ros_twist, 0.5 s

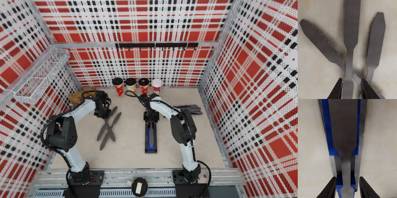R 317 -85 90, -4 -2 -100, -3 -100 2, 37. L 373 245 85, 19 0 -98, -23 -97 -4, 29. Camera -131 -67 883, 64 0 -76, -1 -100 -1

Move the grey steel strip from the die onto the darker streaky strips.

right_twist: {linear: {x: 0.002, y: 0.002, z: -0.013}, angular: {x: 0.00, y: 0.00, z: 0.00}}
right_gripper: {position: 0.038}
left_twist: {linear: {x: 0.003, y: 0.014, z: -0.003}, angular: {x: 0.00, y: 0.00, z: -0.01}}
left_gripper: {position: 0.028}
